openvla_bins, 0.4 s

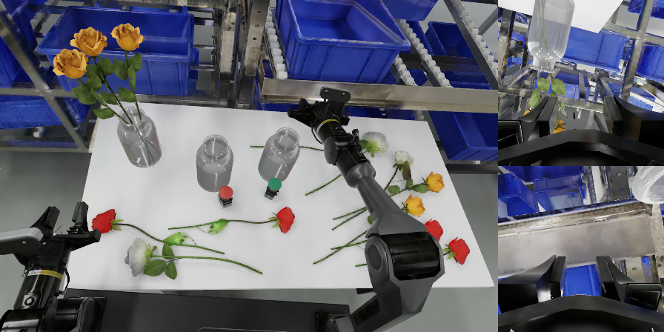R 168 -167 812, -15 -60 78, -96 -10 -26, 31. L -378 94 619, -11 -75 65, -99 16 2, 47. Camera 845, 13 -47 -88

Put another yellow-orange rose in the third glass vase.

201 176 154 77 137 171 89 128 128 128 128 128 128 144
